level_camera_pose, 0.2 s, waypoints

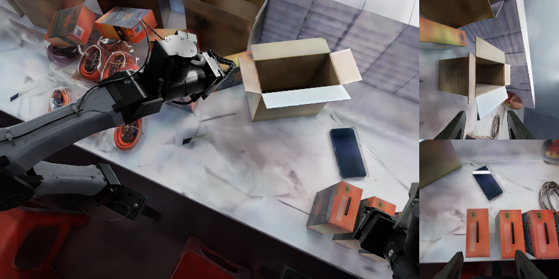R 333 537 43, 27 79 56, 90 -1 -43, 61. L 36 527 373, 71 45 54, 49 -87 8, 50. Camera 805, 0 93 36, 100 0 0
R583634261527579556590499457061 L509632343571545554549413508050

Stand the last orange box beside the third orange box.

R583634261527578556590499457060 L509632344570546554550414509050
